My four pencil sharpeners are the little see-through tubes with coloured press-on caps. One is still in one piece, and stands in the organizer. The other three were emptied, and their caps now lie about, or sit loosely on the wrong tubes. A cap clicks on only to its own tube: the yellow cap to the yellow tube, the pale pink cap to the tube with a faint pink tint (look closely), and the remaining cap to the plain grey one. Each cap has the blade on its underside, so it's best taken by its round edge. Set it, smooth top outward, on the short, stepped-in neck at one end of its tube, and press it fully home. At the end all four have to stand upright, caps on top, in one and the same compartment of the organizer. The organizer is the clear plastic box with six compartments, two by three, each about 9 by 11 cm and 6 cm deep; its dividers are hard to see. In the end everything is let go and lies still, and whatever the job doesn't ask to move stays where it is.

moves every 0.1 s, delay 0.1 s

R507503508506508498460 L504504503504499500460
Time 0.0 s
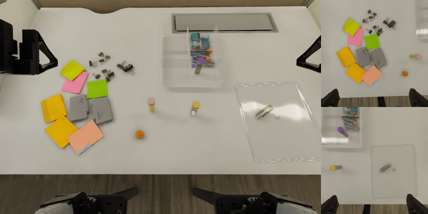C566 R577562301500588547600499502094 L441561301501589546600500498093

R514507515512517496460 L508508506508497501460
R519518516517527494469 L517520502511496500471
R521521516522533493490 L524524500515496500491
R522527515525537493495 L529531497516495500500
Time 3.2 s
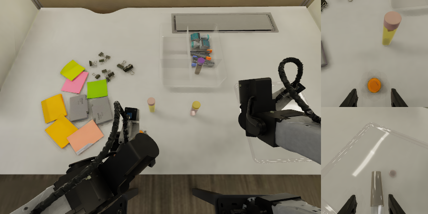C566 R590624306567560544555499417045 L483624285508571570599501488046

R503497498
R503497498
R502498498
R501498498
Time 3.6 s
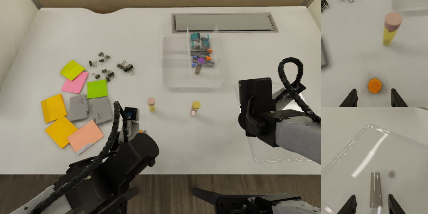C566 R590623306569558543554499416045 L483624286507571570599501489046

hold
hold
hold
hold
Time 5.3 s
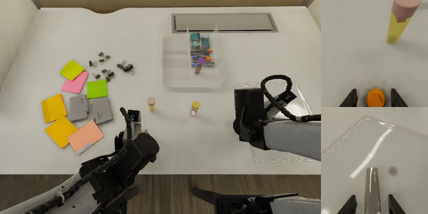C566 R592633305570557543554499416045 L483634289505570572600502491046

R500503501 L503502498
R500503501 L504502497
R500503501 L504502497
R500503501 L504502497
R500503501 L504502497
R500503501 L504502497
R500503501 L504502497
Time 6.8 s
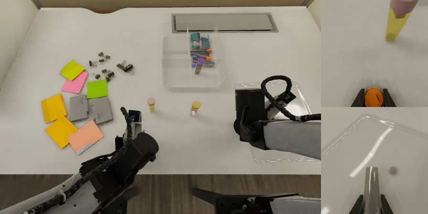C566 R592633305569558543554499416023 L484635288507571571599501489024

R499500500499500500477 L500500499500500500476
R500500500499500500478 L500500499500500500476
L500500499500500500476
R499495495496500501490 L497497495497500502490
R499489490492500502490 L494493490493500503490
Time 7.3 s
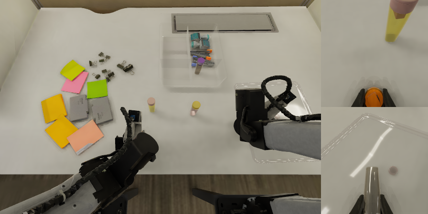C566 R592633305569558543554498416023 L483634288507571570599501489024

R495484487488501507490 L497487488487498499490
R492480487487501512490 L503483488481497494490
R486479489485503520490 L508478487474494488490
R482481486481505526490 L508478484468492485490
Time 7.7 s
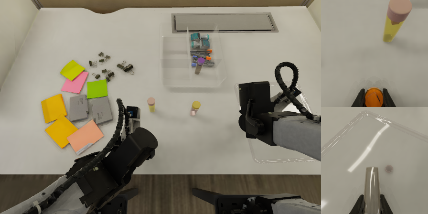C566 R590627304564568537554495416023 L484627287510578562599494491024

R478480488479506529490 L511473484465491482490
R476477488479506531490 L513469484464491480490
R473480488480506532490 L514468484464491480490
R472484488479506532490 L515467483464492479490
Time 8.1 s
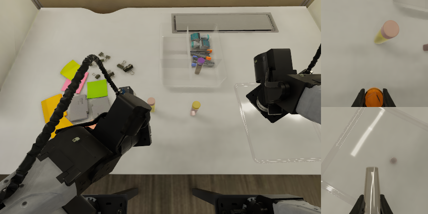C566 R585617307543587525551499414023 L488615288522588541596473507024

R468491489480506532490 L517468486464492479490
R465493493481506533490 L519468490465492478490
R462496495482506533490 L521470496466491478490
R460497497483506533490 L523472500466491477490
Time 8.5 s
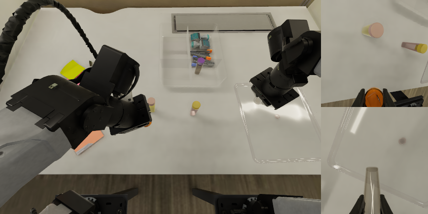C566 R578615310516598509546500411023 L492604290538591518587458526024

R460497497483506533490 L526475506466491477490
R459496497484506533490 L528478511466491476490
R460495499484506533490 L529480514466490476490
R460493499484506534490 L529480516465490476490
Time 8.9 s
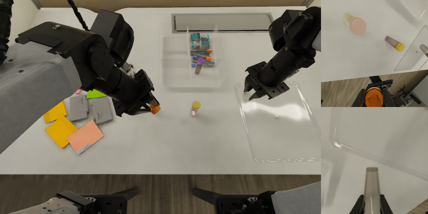C566 R568616313487599496542502409023 L499599298556583497573452548024

R462493501484506533490 L529478518465490476490
R464493502485506531490 L529478519465490476490
R469499502487504526490 L528478519466490477490
R474505502490503521490 L526479520466490477490
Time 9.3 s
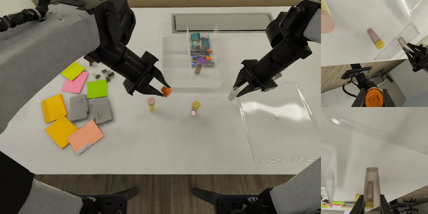C566 R560618317461591486536501407023 L507595308573566483558454567024

R482509498492502514490 L523482517470491481490
R489510497494501508490 L519485514474492484490
R493506496496501505490 L514488508479494488490
R495505494496501504490 L511489506483496490490
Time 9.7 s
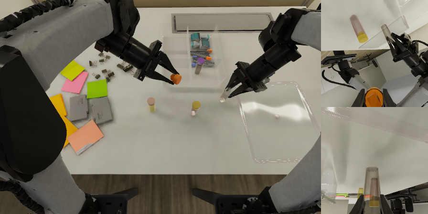C566 R557622318453587483535501406023 L513593314583551477547461579024

R495502492496501504490 L507492504486497492490
R495499492496500503490 L505494503488497494490
R496497493496500503490 L503495500490498496490
R496496493496500503490 L502496499492498497490
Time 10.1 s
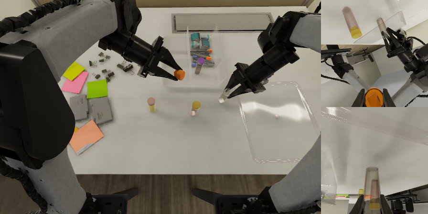C566 R557623317453586483535501406023 L514592316585546475544463582024

R496496493496500503490 L501496499493499497490
R496496493496500503490 L501497499493499497490
R496496493496501503490 L501497499493499497490
R496497493496501503490 L501496499493499497490
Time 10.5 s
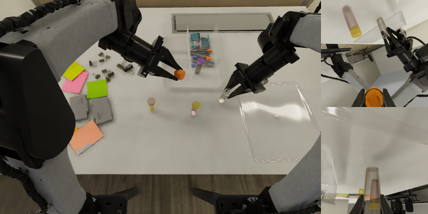C566 R557622317452586483535501406023 L514592316585546475544463582024

R497497495496501502490 L501497499493499497490
R497498495497500502490 L501497499493499497490
R497498495497500501490 L501497499494499497490
R498498496497500501490 L501497499494499497490
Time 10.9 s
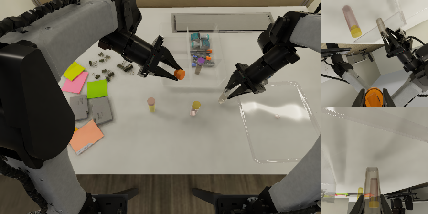C566 R557622316451585482535500406023 L514592315585546475544463582024

R498498496497500501490 L501497500494499497490
R498498496497500501490 L501497499493499497490
R498499497 L501497500494499497490
R498499497 L501497500494499497490
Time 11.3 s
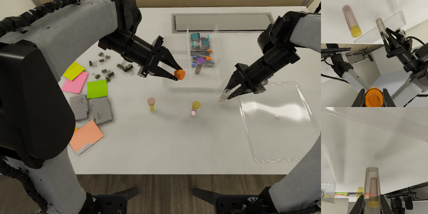C566 R556622316451585481535499406023 L514592315585546475544464582024

R498498498 L501497500494499497490
R498498499 L501497500494499497490
R498498499 L501497500494499497490
R498498500 L501498499494499498490
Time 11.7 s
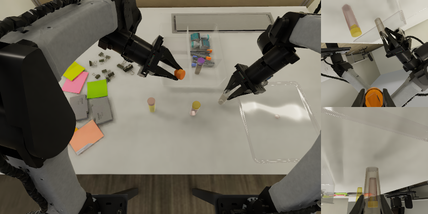C566 R556622316451585481535499406023 L514592316586545474543464583024

R498498500 L501498498496499498490
R498498500 L501498498497499499490
R498498500 L501499499
R498498500
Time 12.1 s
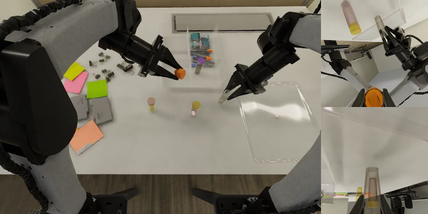C566 R556622316451585481535499406023 L515592316586543474543466584024

R499498500
R499498499
hold
hold
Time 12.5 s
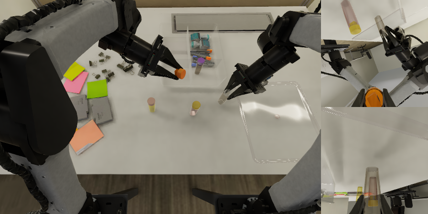C566 R556622316451585480535498406023 L515592316586543474542466584024

hold
hold
R500505501
R500510502501500500490
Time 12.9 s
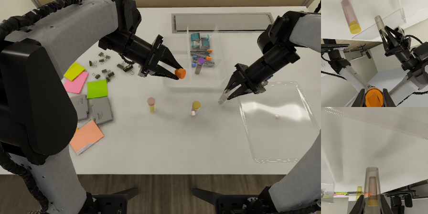C566 R556622316451585480534498406023 L515591316587543474542467585024

R500513503
R500514502
R500515500
R500515499
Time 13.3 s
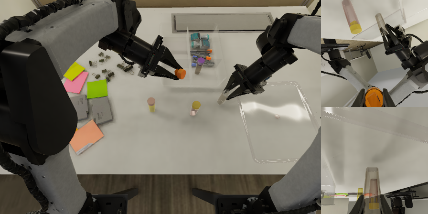C566 R556624316450585480534499406023 L515592315587543474542467585024

R500514498
R500513498500501500490
R500509498
R500506499
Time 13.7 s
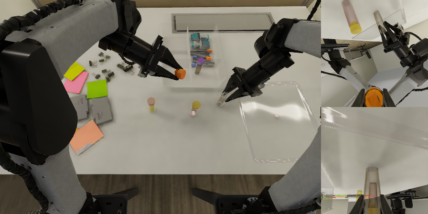C566 R556626316450585480534498406023 L515592315587543474542467585024

R500504499
R500504499
R499504499
R499504499
R500504499
R500504499
R500504499
R500504499
R500504499
R500504499
R500504499
R500503499
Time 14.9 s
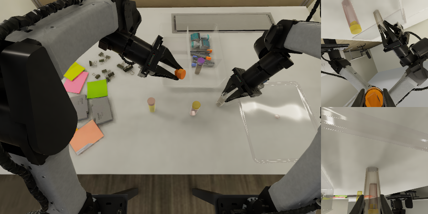C566 R556627316450585481534499406023 L515592315587543474542467585024

R500502500
R500502499
R500502499
R501502500
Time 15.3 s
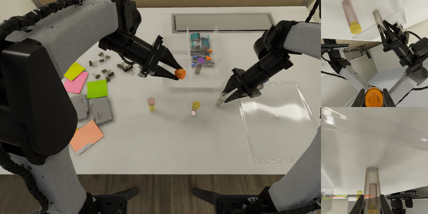C566 R556627316449584481534499406023 L515592315587543474542467585024

R501502500
R502502500
R501502500
R501502500
R501502500
R502502500
R502502500500500499527
R501502500500500499527
R501502500500500499523
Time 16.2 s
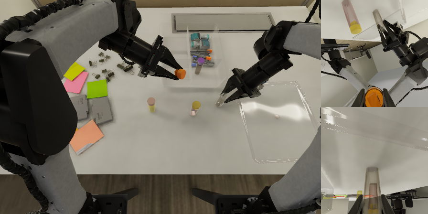C566 R556627316449584481534499406048 L515592315587543474542467585024

hold
hold
hold
R504490496497499499500
R507480494496499499500
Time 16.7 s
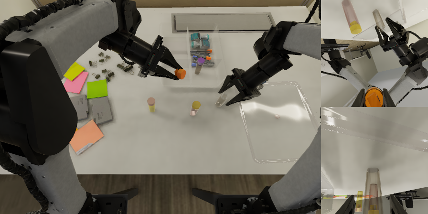C566 R556627316450584481534499406048 L515592315587543474542467585024

R510471499498499500500
R512467504502499500500
R507467508512496501500
R500467508520494502500
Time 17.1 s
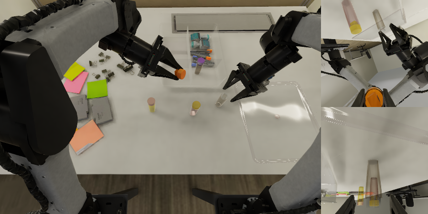C566 R559621317449584482533499406048 L515592315587543474542467585024

R493459507530492502500
R489450507538491503500
R486445509543490503500
R484446511545490504500
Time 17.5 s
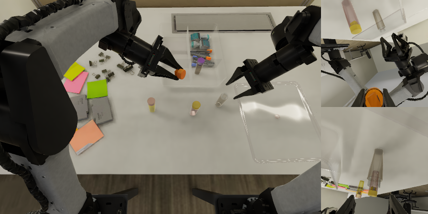C566 R557611316448586501539524411048 L515592315587543474542467585024

R481452512545491504500
R477456512545491504500
R471459510546491503500
R466459510548490503500
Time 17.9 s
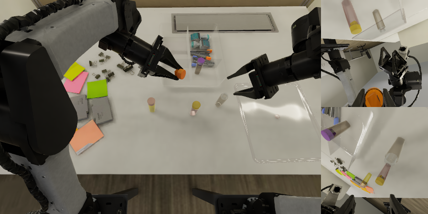C566 R551602314445579527543554428048 L515592315587543474542467585024

R464458509549491503500
R464456510549492503500
R465453510549492503500
R465451509550492504500
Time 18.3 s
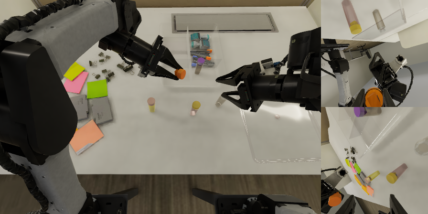C566 R540598310440564548547577457048 L515592315587543474542467585024

R465451506549493504500
R466452502548493504500
R471456503542495504500
R477460504537496504500
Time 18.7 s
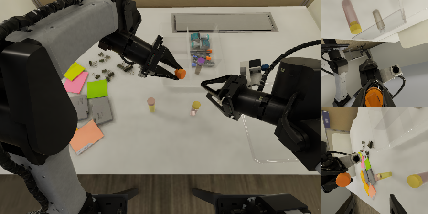C566 R528595306432543559547588489048 L515592315587543474542467585024

R482466508528498503500
R485471509522499503500
R488473510517500502500
R491479510513500502500
